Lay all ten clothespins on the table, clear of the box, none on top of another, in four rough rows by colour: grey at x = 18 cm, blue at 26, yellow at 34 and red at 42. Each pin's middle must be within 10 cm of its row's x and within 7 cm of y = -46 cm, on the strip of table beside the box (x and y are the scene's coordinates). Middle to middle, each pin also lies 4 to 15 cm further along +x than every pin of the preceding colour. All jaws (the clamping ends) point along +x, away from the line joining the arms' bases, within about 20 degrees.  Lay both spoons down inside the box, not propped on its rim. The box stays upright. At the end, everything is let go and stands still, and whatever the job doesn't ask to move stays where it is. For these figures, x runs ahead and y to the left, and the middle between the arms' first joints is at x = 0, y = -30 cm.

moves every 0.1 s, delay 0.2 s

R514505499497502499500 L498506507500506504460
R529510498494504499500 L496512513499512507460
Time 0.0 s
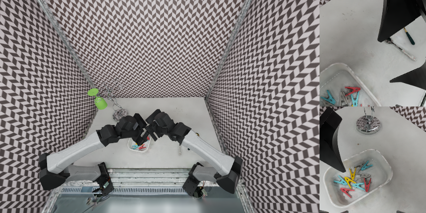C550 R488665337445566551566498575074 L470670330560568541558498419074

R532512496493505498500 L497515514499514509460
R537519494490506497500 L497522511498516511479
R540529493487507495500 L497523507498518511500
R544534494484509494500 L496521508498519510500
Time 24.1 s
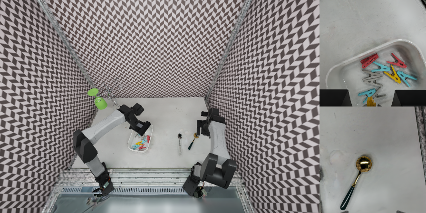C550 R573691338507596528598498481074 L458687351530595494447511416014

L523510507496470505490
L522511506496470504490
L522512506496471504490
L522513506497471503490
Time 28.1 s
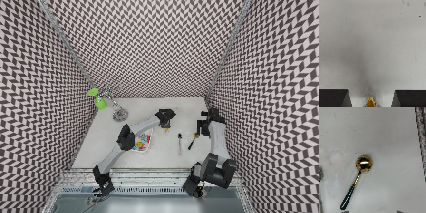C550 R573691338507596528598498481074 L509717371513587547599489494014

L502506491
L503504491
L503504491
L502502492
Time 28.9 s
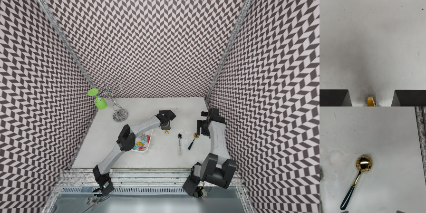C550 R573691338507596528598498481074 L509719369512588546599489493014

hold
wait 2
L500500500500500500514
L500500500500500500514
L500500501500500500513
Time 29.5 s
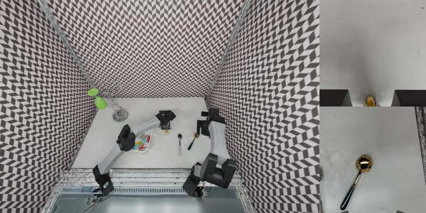C550 R573691338507596528598498481074 L509719368513588546599489493014

hold
hold
hold
hold
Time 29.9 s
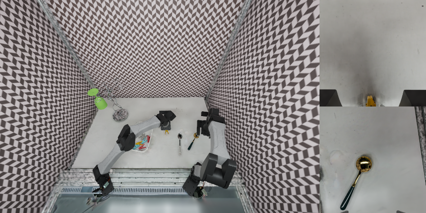C550 R573691338507596528598498481074 L510720368513588545599489493027

L502484503502500498500
L503469504504500496500
L505456505505500493500
L505453505506500493500
L505458505505500494500
R488500502500500500460 L500457504503500495500
R476499504500500501460 L496455503501500496500
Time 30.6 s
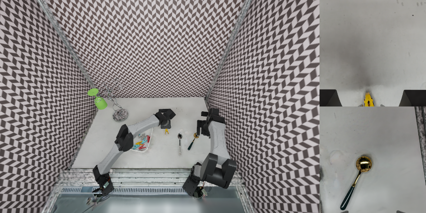C550 R573691338507596528598498481074 L510712368517586547599485493027

R467499505500500501460 L494449504501499495500
R463496507502502501480 L491453504501498495500
R461493508503504501500 L484463501500497497500
R461489510505505501500 L477472500498496500500
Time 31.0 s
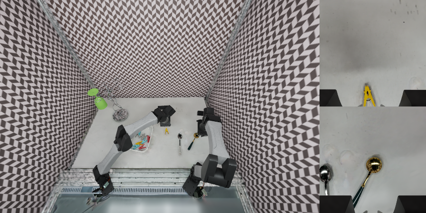C550 R565691340505596528599500484016 L509701367518587547598484492027

R471488509505506500500 L480481502498496500500
R471488510505506501500 L473485499498495500521
R468488511505506501500 L466485494498495499521
R461490511505505502500 L458485490498495499510
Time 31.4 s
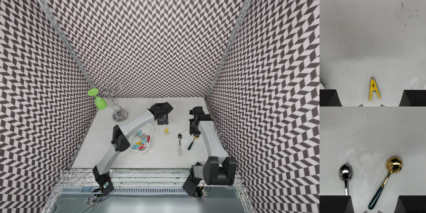C550 R553691342503596529599501484016 L504693365516588545599485495033

R470492510504505501500 L466487494499495499500
R469494510503506501500 L466493494499495499500
R465493512503506501500 L464501493498495500500
R458493513504505502500 L457505489496494501500
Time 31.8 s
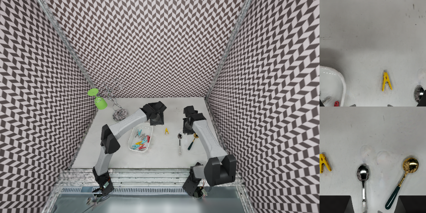C550 R541689343502595531599504483016 L493688361515588545599483499049

R470493511504505502500 L468503495498495500500
R470493511504505502500 L468501495498494500500
R465492514505505503500 L466502492498494500500
R456492514505504503500 L458504489497493501500
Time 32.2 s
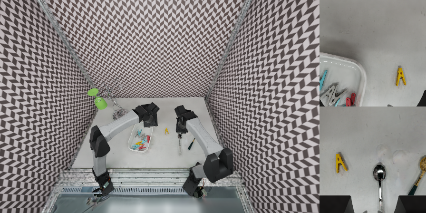C550 R530689344501595531598505482016 L482688358513589544599484503049

R467493512504504503500 L468502494498495500500
R467493512504505503500 L468502494498495500500
R464493513505505503500 L465504492497495501500
R455493514505504503500 L458505488496495502500
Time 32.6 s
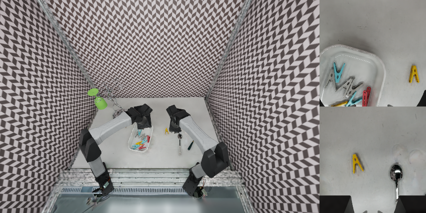C550 R519689346499595532598508481016 L471688354510590543598484509049

R466494512504504503500 L468504493498496502500
R467494511504504503500 L467504491497496502500
R465494511504504503500 L463506487496496503500
R457493511504503503500 L456508485495495503500
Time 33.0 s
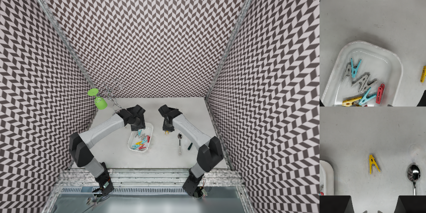C550 R508689348497594533597510480016 L461687351508590542598484515049

R466495508503503502500 L465506489496496503500
R467495509503504502500 L465505488496496503500
R465495509503504502500 L462507486495496503500
R458495510503503502500 L455508483495495504500
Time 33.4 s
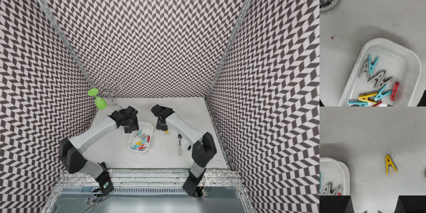C550 R496688350495594535597513479016 L450687347505591541597485521049

R470496506502503502500 L468506489496497503500
R472496506502503502500 L468506488496497503500
R470495507503503502500 L464507486495497503500
R462495509503502502500 L456508483495495503500
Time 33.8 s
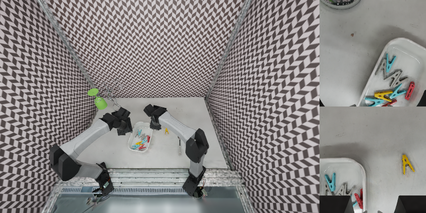C550 R486688352494593536596515478016 L439687343502592539595487527049

R460497506502502501500 L455504483496495503500
R461498507502503501500 L455503482495496503500
R465498507503503502500 L459503483495497503500
R466497507503503502500 L460503483495498503500
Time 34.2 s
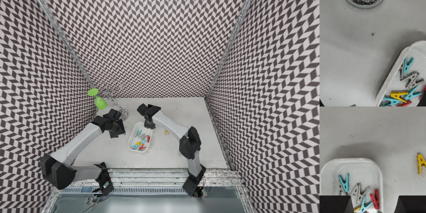C550 R475687354493593537596517477016 L426687339498593537593488534049

R466497506502502502500 L460502482495498503500
R470498506502502502500 L466502484495499503500
R471500505 L466496488497499503500
R471500504 L465491490498499502500
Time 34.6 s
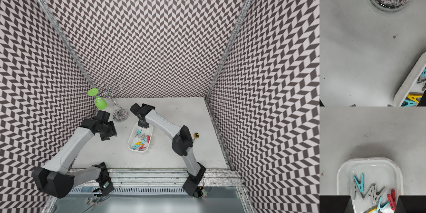C550 R464687356491592539595519476016 L413686335493593536591490541049

R475500504 L471491492
R477504506502502501500 L471489493499501502500
R480507509 L469488492499501502500
R484514511 L465486491500500503500
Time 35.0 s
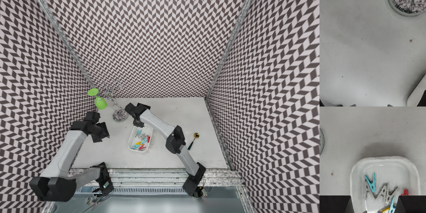C550 R456687357491592539595520476016 L402684331490593534589493545049

R490522509501501498500 L466486492500501503500
R494517505 L478489496500502502500
R496520503 L480491496500503502500
R497523502500501497500 L481492495499502501500
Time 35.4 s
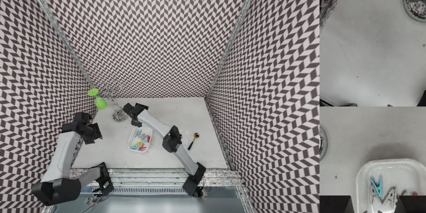C550 R452690360490591539595521475016 L392681328487593533587495549049

R500523500499501496500 L482491496
R500516499499501497500 L484493498499502502500
R499514499 L486496498498502501500
R500513499 L486498497497501501500
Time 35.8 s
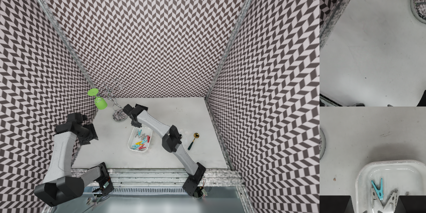C550 R451693361491591540595520475016 L386679326486593533587496550049

R500513499 L488498498
R500512499 L490500499497501500500
R500511499 L490502500496500500500
R500509499 L490503499495500500500
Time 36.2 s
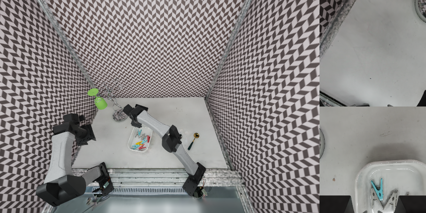C550 R451694361491591539595520475016 L383679324485593532587497550049

R499508499 L490505499494500499500
R499505499 L491504499495500500500
R499502499 L493502500495500500500
L495501500496500500500
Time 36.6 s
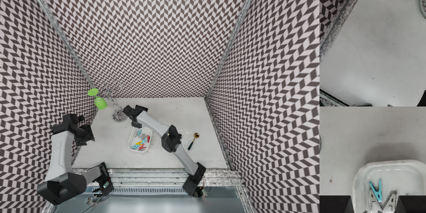C550 R451696361493592539595518474016 L382680324485594530587498550049

L495501500496500500500
L495500500
L495500500
L495500501
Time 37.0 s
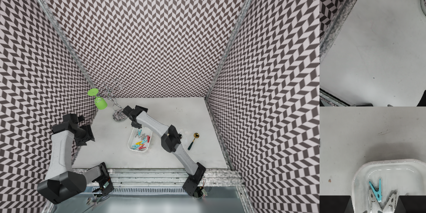C550 R451697361493592539595518474016 L381680324485595529587498550049

L496499501
L497499500
hold
hold
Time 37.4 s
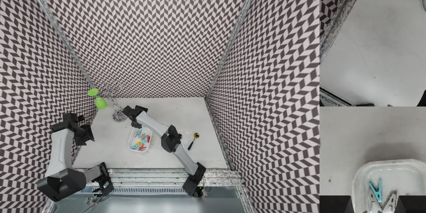C550 R451697361493592539595518474016 L381680324486595527587499550049

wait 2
R505513503498499498500
R510526506495499497500
R512527505494499496500
R511528508494499496500
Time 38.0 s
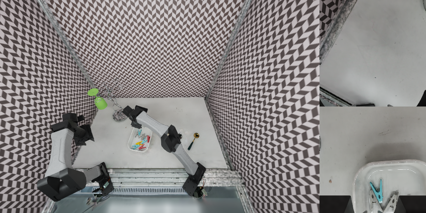C550 R451698361493592539595518474016 L380680324485595527587499550049

R510528512495499497500
R509522510496499498500
R509521508495499498500
R507519507496499498500
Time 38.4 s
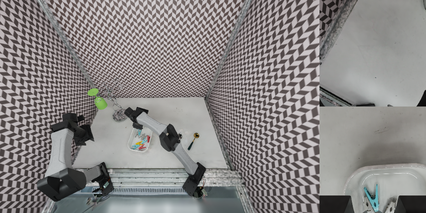C550 R453706363496593536595514473016 L380680324485595527587499550049

R506518508496499499500
R506514507497499499500
R505512507
R504511507
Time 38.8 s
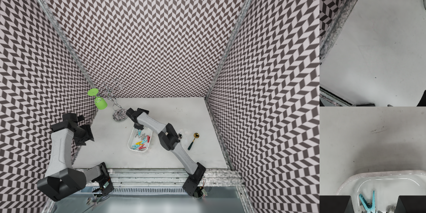C550 R454711365498594534596512473016 L380680324485595527587499550049

R504513507
R504511506
R502508507500500499500
R500506508501500500500
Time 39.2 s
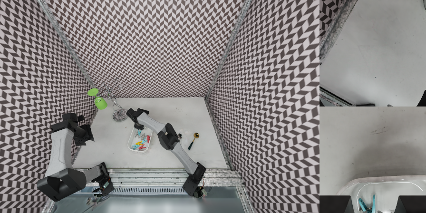C550 R454713366498594534596511474016 L380680324485595527587499550049

R499504508
R501503507
R502502506
R501500506
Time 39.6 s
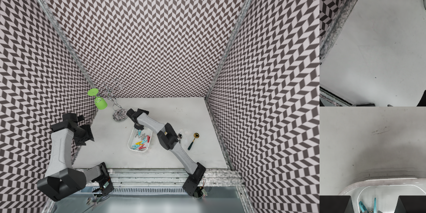C550 R453715366498594534596512474016 L380680324485595527587499550049

R501500506
R501500506
R501499506
R501496506
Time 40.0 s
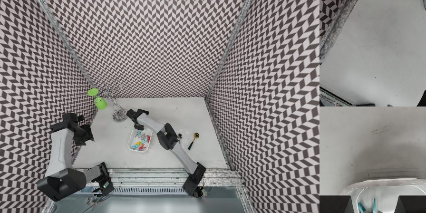C550 R453716366499594534596511473016 L380680324485595527587499550049

R501495506
R501496504
R501498502
hold
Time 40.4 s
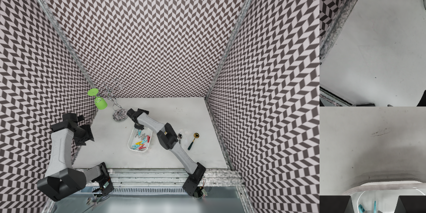C550 R453716367498594534596511474016 L380680324485595527587499550049

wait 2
R499503499
R499506499
R500509499499500499500
R501512498
R502515497498500497500
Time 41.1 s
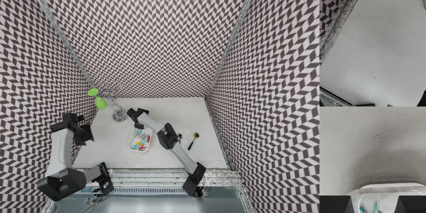C550 R453715368498594535596512474016 L380680324485595527587499550049

R502512497
R501510498
R500507498
R500506498
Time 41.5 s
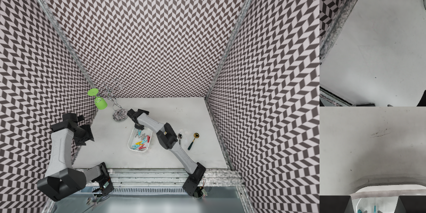C550 R453718368499594534596510474016 L380680324485595527587500550049

R500506498
R500506498
R501506498
R501506498
R501506497
R502506497
R502506496
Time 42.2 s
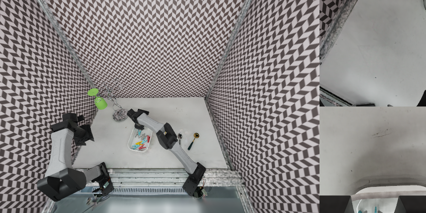C550 R453718369499594535596511474016 L380680324485595527587500550049

R502506496
R502505497
R501503498
R501502498
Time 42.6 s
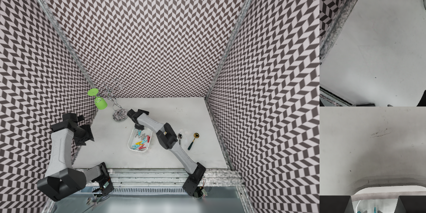C550 R453719368499594534596510473016 L380680324485595527587500550049

hold
hold
R499498501
R499497501
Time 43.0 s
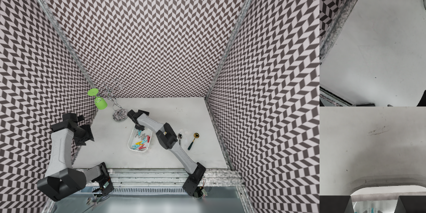C550 R454720368500594533596509473016 L380680324485595527587500550049

R499497501
R499498501
R498498501
R499498501
R499497501
R499498501
R498498501
R499498501
R499498501
R499498501500500501485
R498498500500500501485
R498498500
R498498500
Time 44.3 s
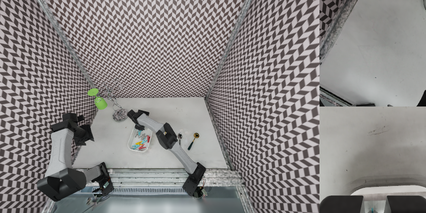C550 R454720368500594533596509473003 L380680324485595527587500550049

R499498501
R498481501502500503498
R498463501504500505498
R498449501505500507498
R498435501507500509498
R497431502508500510498
R497434501508499510498
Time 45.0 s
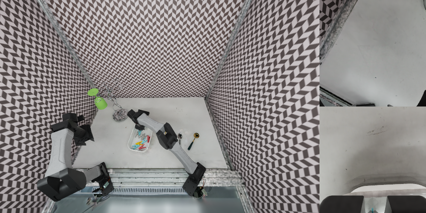C550 R455718367500594533596509473003 L380680324485595527587500550049

R499450499506499508498
R501465498504500505498
R502476497502500503498
R502481497
